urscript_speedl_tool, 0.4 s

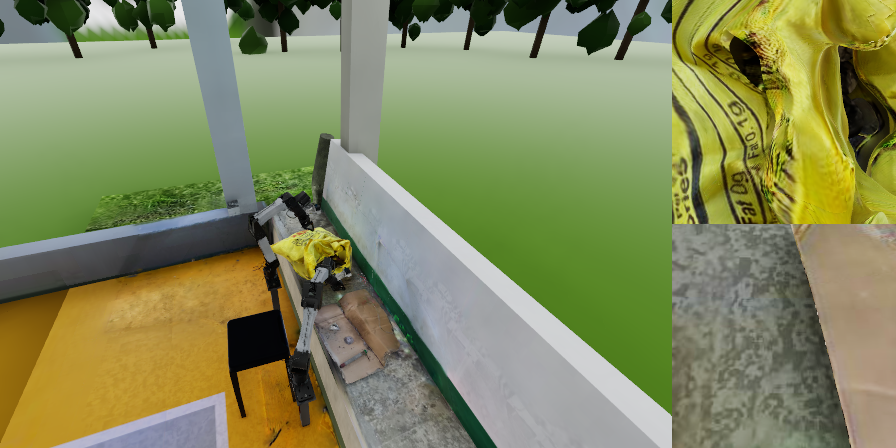R 43 1382 1369, 61 76 20, 34 -4 -94, 16. L -157 1108 1627, 47 87 16, 31 1 -95, 95. Camera 1433, 0 56 83, 100 0 0

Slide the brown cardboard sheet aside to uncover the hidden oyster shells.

speedl(in_tool([0.000, 0.000, 0.001, 0.00, 0.00, 0.00]), a=5) # right
rq_move(255) # right
speedl(in_tool([0.000, 0.000, 0.000, 0.00, 0.00, 0.00]), a=5) # left
rq_move(0) # left
